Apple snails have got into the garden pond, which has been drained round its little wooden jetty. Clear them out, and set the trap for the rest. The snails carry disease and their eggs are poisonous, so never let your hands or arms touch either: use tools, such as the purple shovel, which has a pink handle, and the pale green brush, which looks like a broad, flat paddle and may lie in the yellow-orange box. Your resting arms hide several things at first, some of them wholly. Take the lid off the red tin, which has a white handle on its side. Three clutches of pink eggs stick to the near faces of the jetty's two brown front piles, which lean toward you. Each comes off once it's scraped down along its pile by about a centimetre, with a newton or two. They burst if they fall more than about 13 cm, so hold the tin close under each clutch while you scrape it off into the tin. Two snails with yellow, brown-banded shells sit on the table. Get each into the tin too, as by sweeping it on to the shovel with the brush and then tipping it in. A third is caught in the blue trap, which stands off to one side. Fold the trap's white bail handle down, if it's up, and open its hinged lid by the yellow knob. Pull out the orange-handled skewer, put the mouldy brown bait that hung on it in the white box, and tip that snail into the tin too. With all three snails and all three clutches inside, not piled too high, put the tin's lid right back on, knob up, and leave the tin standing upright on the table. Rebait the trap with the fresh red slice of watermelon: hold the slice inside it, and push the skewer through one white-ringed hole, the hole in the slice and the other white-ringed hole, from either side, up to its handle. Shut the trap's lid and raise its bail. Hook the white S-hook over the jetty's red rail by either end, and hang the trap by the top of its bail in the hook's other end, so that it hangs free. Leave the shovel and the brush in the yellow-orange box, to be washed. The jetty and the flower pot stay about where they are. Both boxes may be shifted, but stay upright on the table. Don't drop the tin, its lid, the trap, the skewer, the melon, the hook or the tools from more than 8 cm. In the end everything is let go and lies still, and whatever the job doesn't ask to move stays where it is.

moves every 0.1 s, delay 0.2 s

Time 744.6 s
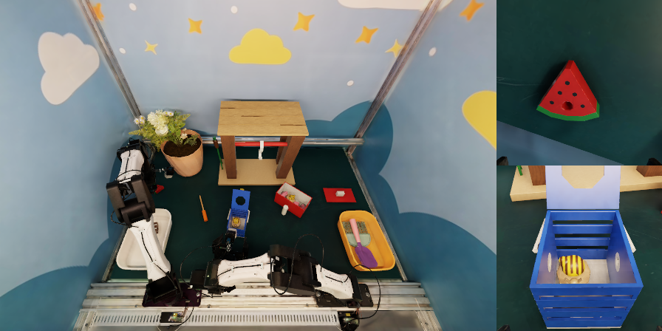C550 R489709323517536592598501482089 L389710387490599506534510406084

L501513503494506500500
L502514502494506500500
L503513499494505500500
L503511497495504500500
L503509496495503500500
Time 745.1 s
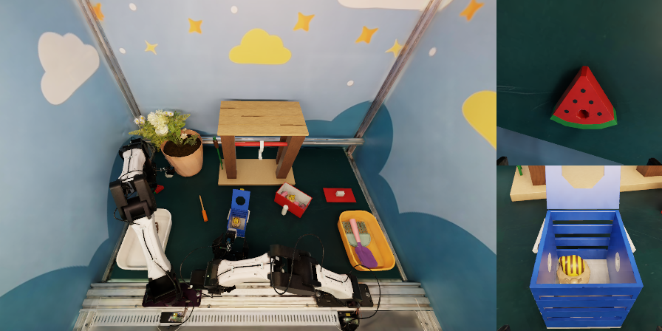C550 R489709323517536592598502482089 L388712390489599506530509405084

L503509496495502500500
L503509496495502499500
L503509496496502499500
L502508496496502499500
L502505496497501500500
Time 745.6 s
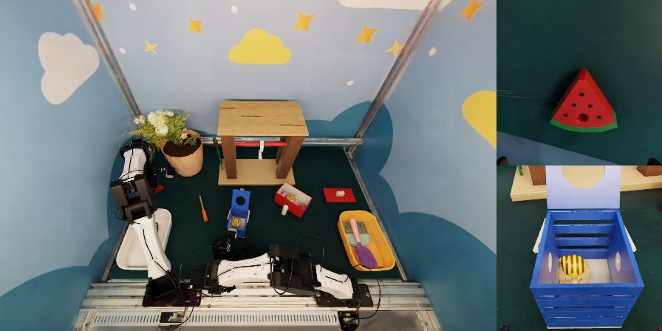C550 R489709323517536592598502482089 L389713390489599504528507404084

L501503497
L501501499
hold
hold
hold
